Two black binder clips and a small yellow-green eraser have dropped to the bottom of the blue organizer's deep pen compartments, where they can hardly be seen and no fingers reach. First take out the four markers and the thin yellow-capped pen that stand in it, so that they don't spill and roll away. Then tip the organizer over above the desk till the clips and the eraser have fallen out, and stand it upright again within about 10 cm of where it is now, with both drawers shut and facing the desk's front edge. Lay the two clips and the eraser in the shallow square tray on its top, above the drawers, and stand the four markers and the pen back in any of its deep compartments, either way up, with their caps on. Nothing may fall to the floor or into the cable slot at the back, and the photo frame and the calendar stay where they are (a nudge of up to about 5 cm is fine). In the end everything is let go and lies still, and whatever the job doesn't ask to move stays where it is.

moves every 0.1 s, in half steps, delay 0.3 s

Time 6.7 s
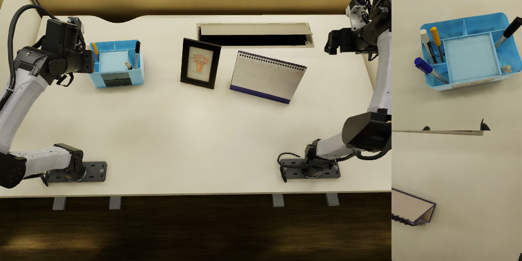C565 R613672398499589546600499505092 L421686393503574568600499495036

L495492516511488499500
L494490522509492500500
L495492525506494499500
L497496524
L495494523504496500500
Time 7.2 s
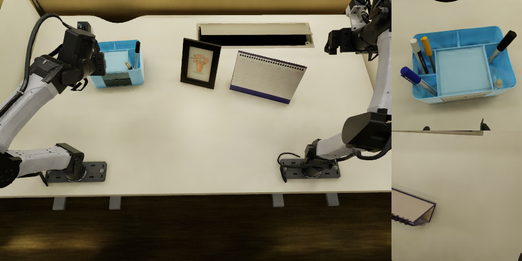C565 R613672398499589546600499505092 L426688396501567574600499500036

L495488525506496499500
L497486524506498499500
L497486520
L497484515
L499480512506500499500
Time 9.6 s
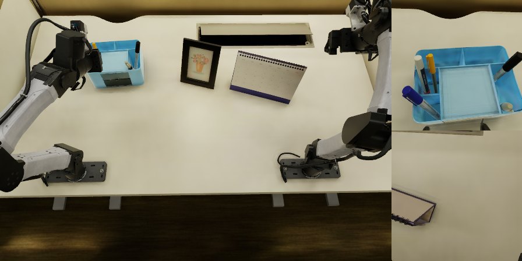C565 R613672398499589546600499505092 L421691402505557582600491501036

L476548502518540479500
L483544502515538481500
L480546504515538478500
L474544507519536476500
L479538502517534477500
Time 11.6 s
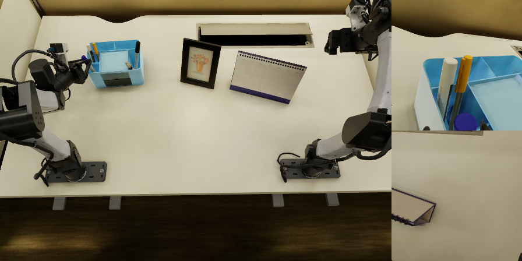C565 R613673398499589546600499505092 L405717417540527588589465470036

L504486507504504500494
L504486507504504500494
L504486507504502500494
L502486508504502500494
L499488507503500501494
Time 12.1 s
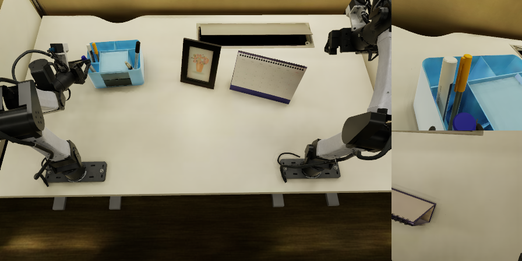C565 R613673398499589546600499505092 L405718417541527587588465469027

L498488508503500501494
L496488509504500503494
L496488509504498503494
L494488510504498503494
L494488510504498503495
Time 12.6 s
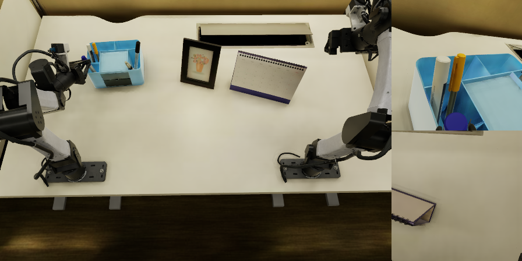C565 R613673398499589546600499505092 L407717416543526586587464467017

L494488510504498503495
L491470512508498502507
L488450516512498505500
L485428519515498506500
L480404522519496506500
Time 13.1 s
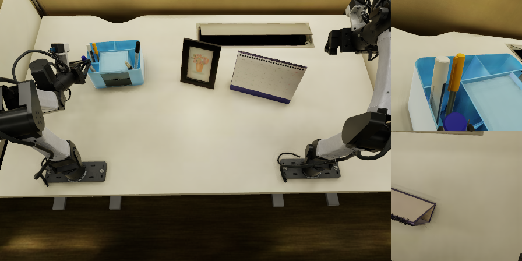C565 R613673398499589546600499505092 L407717416543526586587464467015

L478380523516486509500
L476372520511474508500
L474360519507464510500
L472356520507458508500
L469360519505454509500
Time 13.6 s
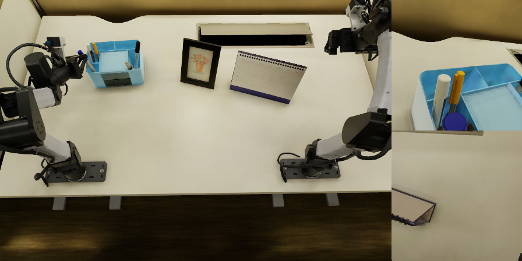C565 R613673398499589546600499505092 L405710417539528587589464472016

L466364516505450509500
L466378514507454508500
L465388512507458505500
L473424508506470503500
L481450506508482502500
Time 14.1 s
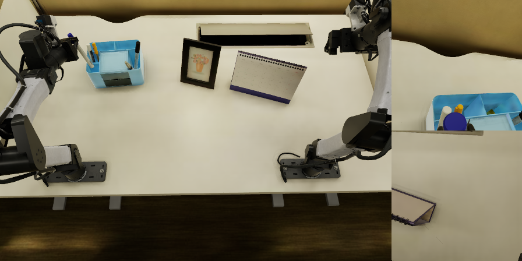C565 R613673398499589546600499505092 L403691419517537591595469494016

L488474504506492499500
L497480504504496500500
L500486504504498498500
L500492504502500499500
L502494504
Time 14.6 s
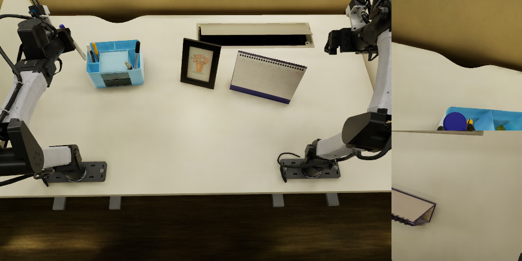C565 R613673398499589546600499505092 L399685420504538592596472508016

L502492504
L502492504
L502492504
L502492504
L502490504
L502490504
L502490504
L502490504
L501490502
L501490502
L501490502
L501490502
L501490502
L517486486494506506500
L534482470486514512500
L553468455480522518500
L562444451485526522500
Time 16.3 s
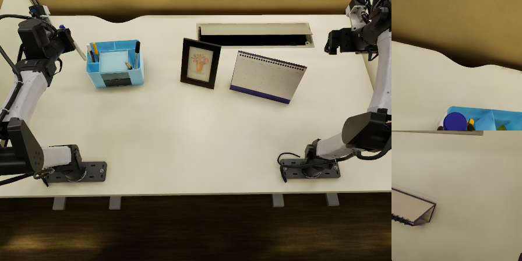C565 R613673398499589546600499505092 L399686420503540592596472509016

L546440464497520520500
L544452463495520521500
L547474452483522523500
L536476465490518519500
L537480471490518519500
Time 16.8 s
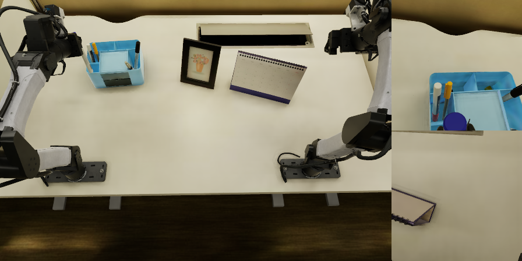C565 R613673398499589546600499505092 L410685411512557581598480500016

L544500463480518522500
L536500474486516517500
L534506475487514518500
L537514464481516519500
L537510468484516518500
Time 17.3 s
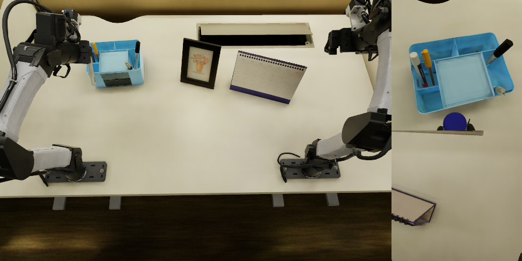C565 R613673398499589546600499505092 L420686402517571568599489487016

L537514471486514517500
L539520463482516517500
L539522463482514517500
L539528463484514516500
L538532461482514517500
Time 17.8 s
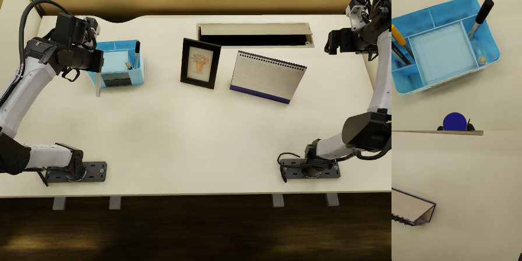C565 R613673398499589546600499505092 L429691394516582554597497476016

L536536462481512515500
L536540462481512515500
L539542458479512516500
L536544458479512516500
L539546458479514516500
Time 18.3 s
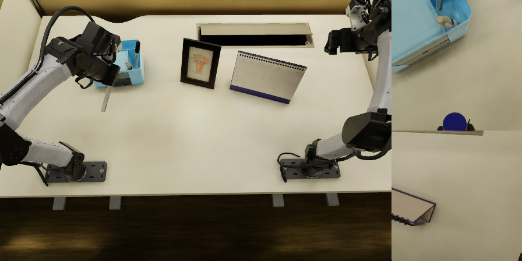C565 R613673398499589546600499505092 L439699385513592538593502463016

L541546455478514514500
L541544455478514514500
L544546451475514513500
L548546449475516513500
L547542452474516512500
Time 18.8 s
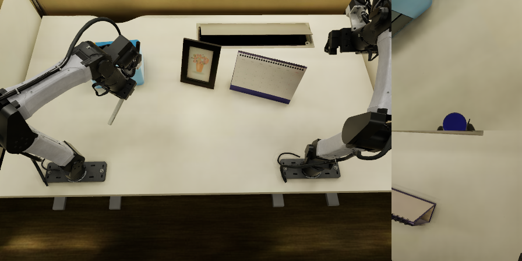C565 R613673398499589546600499505092 L448709376507597522587505451016

L549540453474516512500
L551542452474516512500
L549540453476516511500
L548542449474516512500
L548542449474516512500
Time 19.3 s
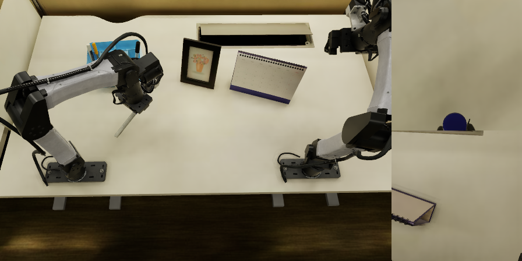C565 R613673398499589546600499505092 L457719367498600505579505439016

L547540452474516512500
L535552456476514511500
L526562461480512509500
L517558468483510507500
L507560476487508505500
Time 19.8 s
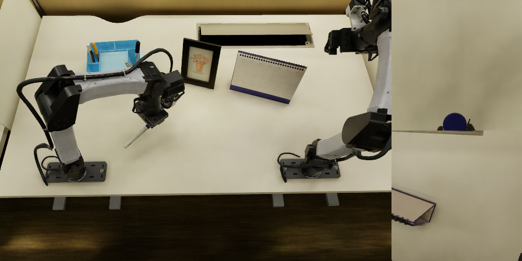C565 R613673398499589546600499505092 L467730359487599490571502430016

L493560479489506506500
L484554479492506507500
L480544479493504508500
L484526484494504506500
L487516484494504506500
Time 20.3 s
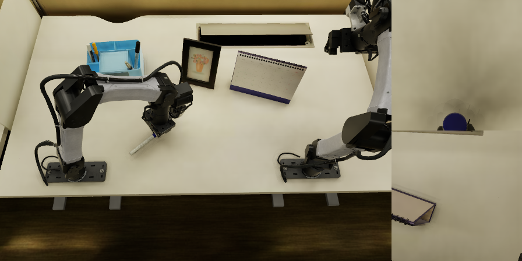C565 R613673398499589546600499505092 L471741355485598484568499427016

L487516484494504506514
L487516484494504506514
L489516483491502505509
L488516482491502505500
L489516483491502505500
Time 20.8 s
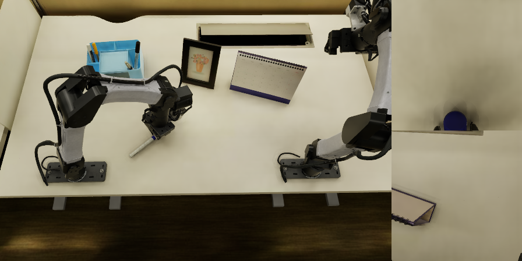C565 R613673398499589546600499505092 L470743355483597485568500427024

L490516481491502505500
L498488488494502501500
L505460493497502495500
L498422513503504489500
L490388533510504481500
L470374557519508472500
L450378575525510466500
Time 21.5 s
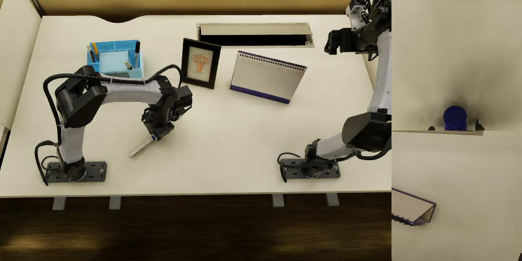C565 R613673398499589546600499505092 L469742355482597484568500426029

L439384581527514465500
L433392577526518468500
L433396573524520469500
L436396571524522469500
L441392571528524467500
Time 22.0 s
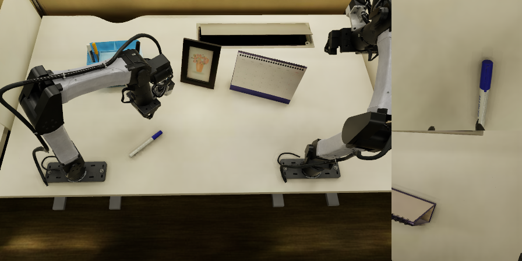C565 R613673398499589546600499505092 L462719367503600496567495426029

L445388571528526464500
L453408564525526466500
L463430561523526467500
L470446557522524470500
L487456539517522477500
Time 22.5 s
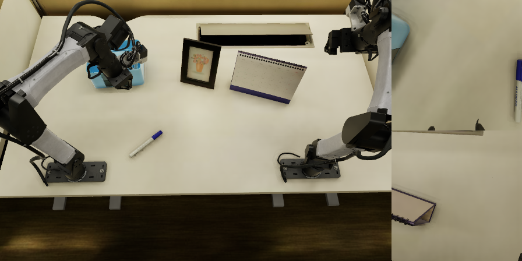C565 R613673398499589546600499505092 L447700384522597512563496422029

L492476543517520477505
L491498555516518475505
L481516570515516474500
L490526540506516481500
L495542532501516481500
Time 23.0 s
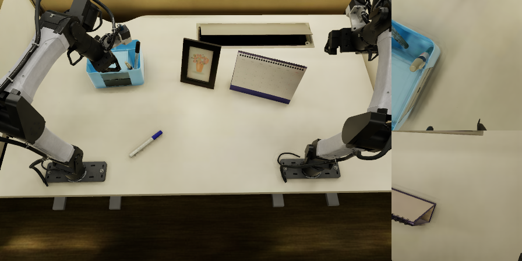C565 R613673398499589546600499505092 L440693396538590522556497417032

L499548539505516479500
L492558552506514478500
L495552528500512484500
L500544530500512484500
L503536539504512482500
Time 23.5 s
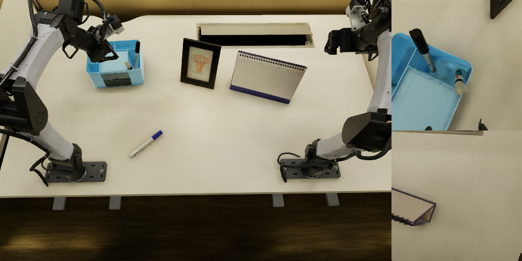C565 R613673398499589546600499505092 L436697411549582530552500414033

L500538546504510482500
L499534537500508484500
L512500539502508487500
L525468550501508490500
L523460542505506493500
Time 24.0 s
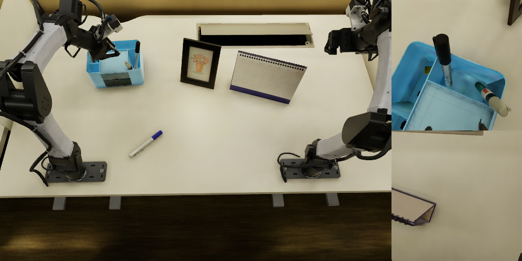C565 R613673398499589546600499505092 L435706421557576531549499413033

L516472521503504494500
L513490500499504494500
L512494498499504494500
L512494498499504494500
L512494498499504494500
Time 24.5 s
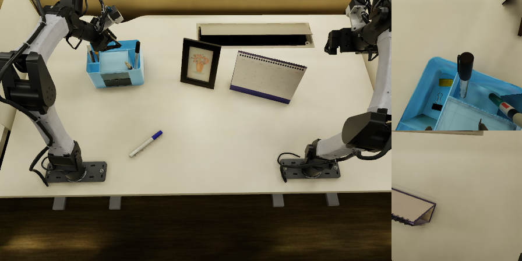C565 R613673398499589546600499505092 L435704428559574532548500412033

L512494498499504494500
L512494498497504495500
L511494499
L508496498
L506498499
L504498498
L504498498
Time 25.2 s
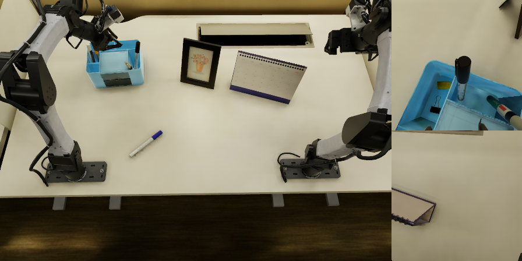C565 R613673398499589546600499505092 L436703428560573531547498412033

L504498498
L504498500
L504498500
L504500500
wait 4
L518516499501506488500
L532532501500512479500
L548546504501516468500
L556560499498520462500
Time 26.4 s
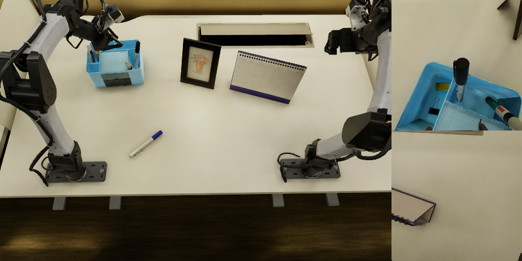C565 R613673398499589546600499505092 L437703428562573530546498411033

L557556496497520461500
L555548493495520462500
L548546488494516472500
L540550485491510480500
L527548483490506490500
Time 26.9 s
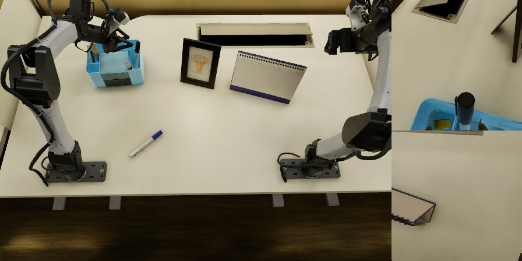C565 R613673398499589546600499505092 L446709434577556529536498407033

L516546484488502495500
L509540486490500499500
L507536487493498499500
L504530486493498499500
L500528487491498500500
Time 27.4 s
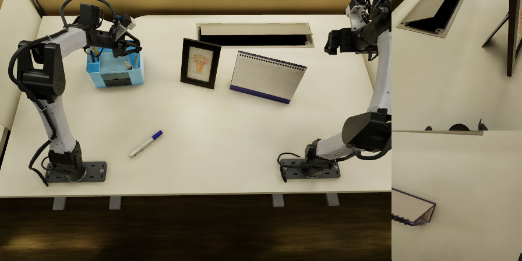C565 R613673398499589546600499505092 L453715435584548524530495405033

L496516493494498501500
L496508500498498501500
L496508500498498501495
L496508500498498501495
L496508500498498501494
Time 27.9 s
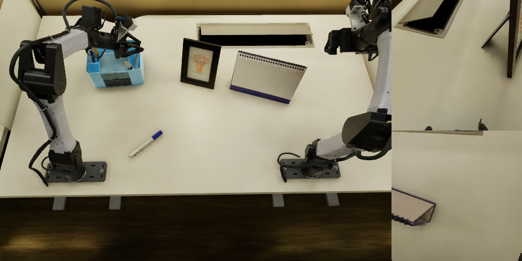C565 R613673398499589546600499505092 L454716434585547524530494405033

L497508499498498501494
L497508499498498501494
L497508499498498501494
L496508500498498501494
L497508499498500501494
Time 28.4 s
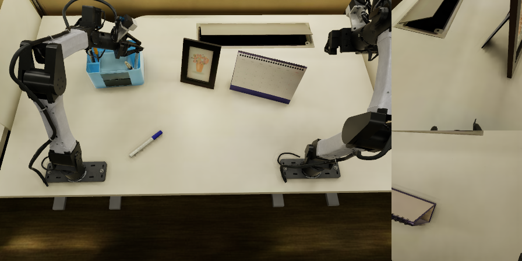C565 R613673398499589546600499505092 L454716434585547524530494405024

L497508499498500501494
L497508499498500501494
L496506500498500501495
L497506499498500501495
L498484501501500502507
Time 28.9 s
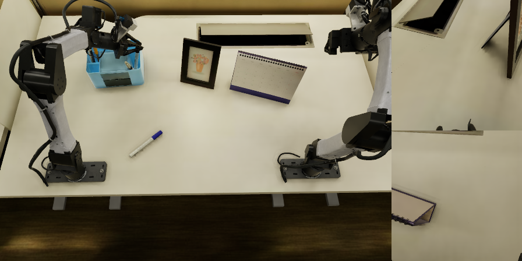C565 R613673398499589546600499505092 L454716434585547524530494405017

L501464502
L503436505506490503500
L507412508514482504500
L509388509516468505500
L510366510519458506500
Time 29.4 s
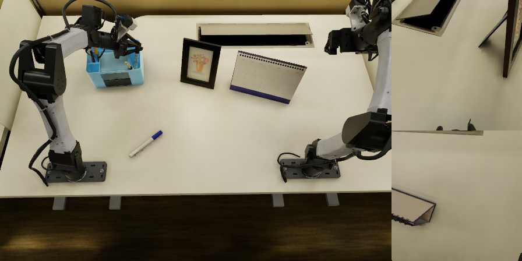C565 R613673398499589546600499505092 L454715434584549522531490405017

L507370508516452505500
L502388508510448506500
L495412512507450505500
L492420515507452505500
L485432515509464504500
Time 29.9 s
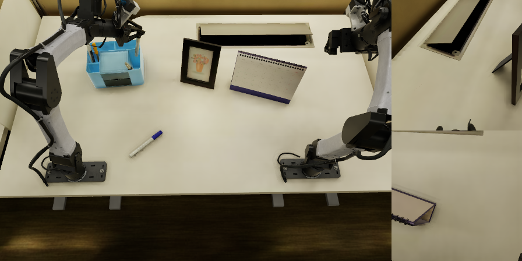C565 R613673398499589546600499505092 L458696436578548541546501411017

L483438511510476501500
L482446505512484501500
L485448501512488501500
L488448499513492500500
L489448497512494498500
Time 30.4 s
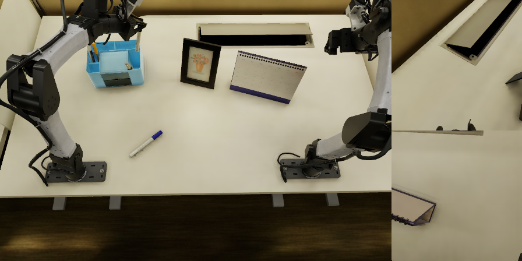C565 R613673398499589546600499505092 L459691437567551554562502422017

L491448496512494498500
L491446496512494498500
L491448496512494498500
L491446496513496500500
L491448496513496500500
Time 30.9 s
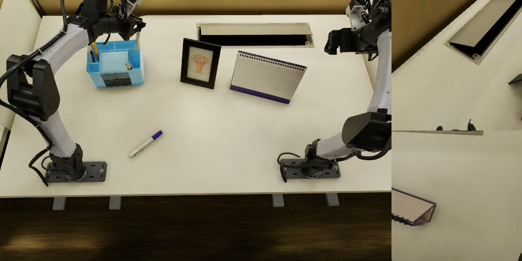C565 R613673398499589546600499505092 L459691438565552555564501423017

L491446496513496500500
L491446496513496500500
L500500500500500500500
hold
hold
hold
L499496498
hold
L500498500
L500500500
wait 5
L500466496501500502500
L500434491500500504500
L501400461496498514500
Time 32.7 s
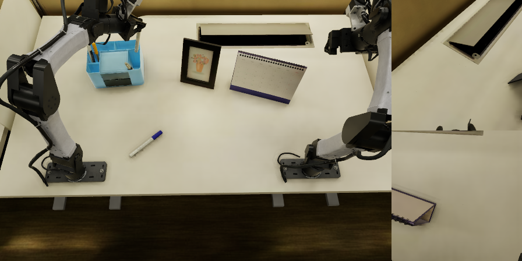C565 R613673398499589546600499505092 L459691438566552555564501423017

L504378436495498523500
L503396421491498530500
L500402425495498532500
L492426456503496523500
L492458459500494525500
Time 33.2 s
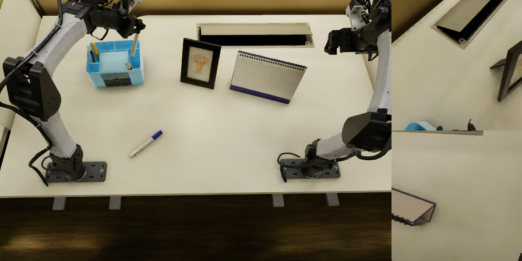C565 R613673398499589546600499505092 L460684428560566544563494423017

L488494445487492530500
L493498458488494525500
L493512465494494522500
L487532459490492524500
L485548440483492527500
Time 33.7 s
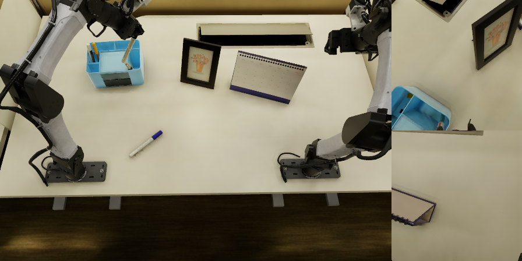C565 R613673398499589546600499505092 L461676413548580535563497422017

L482536450488492520500
L480534454492492518500
L478536446493492520500
L481544435489494522500
L481530449493494517500
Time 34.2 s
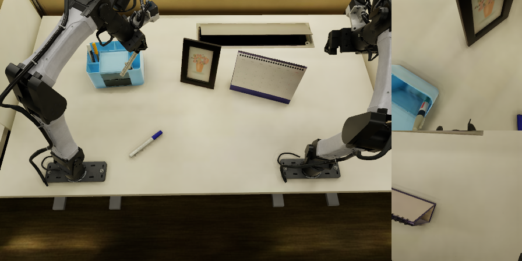C565 R613673398499589546600499505092 L463684405536589526563497423017

L481534451492494518500
L479540448491492521500
L480552438488494525500
L481538451493494520500
L480538454493494520500
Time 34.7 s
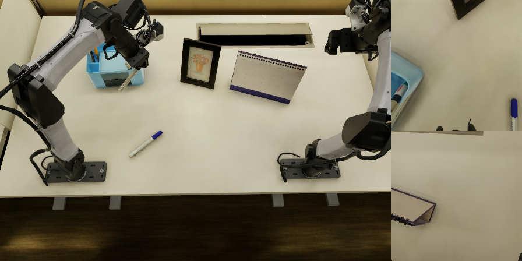C565 R613673398499589546600499505092 L463694395526595518564497423017

L479544452491492521500
L481556444486494524500
L482542458490494519500
L483546459489494522500
L481560453487494525500
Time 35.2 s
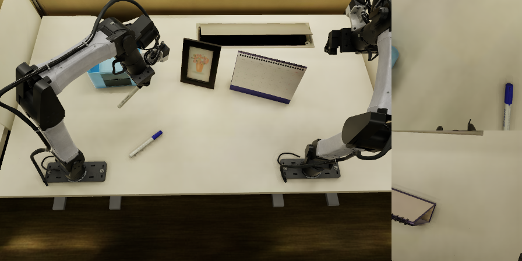C565 R613673398499589546600499505092 L463705385514599508564497423017

L484574445482494530500
L482562458487494525500
L483560457487494525500
L484560454486494524500
L487572443485496526500
